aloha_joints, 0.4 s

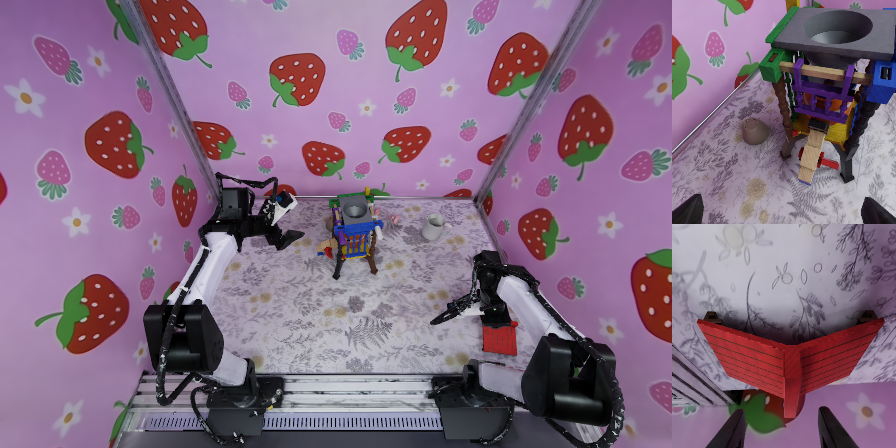R joints -8 72 46 -65 22 -90, 172 -397 94, -6 -39 -92, 99 -14 -1, 44. L joints 0 86 76 -33 44 45, 396 186 267, 51 -71 -49, -85 -50 -15, 94. Camera -124 55 882, 64 0 -77, 0 -100 -1
[0.008, 1.504, 1.321, -0.579, 0.773, 0.781, 1.00, -0.148, 1.251, 0.795, -1.130, 0.392, -1.576, 0.47]

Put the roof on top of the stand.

[0.008, 1.504, 1.321, -0.579, 0.773, 0.781, 1.00, -0.183, 1.291, 0.744, -1.012, 0.389, -1.620, 0.47]
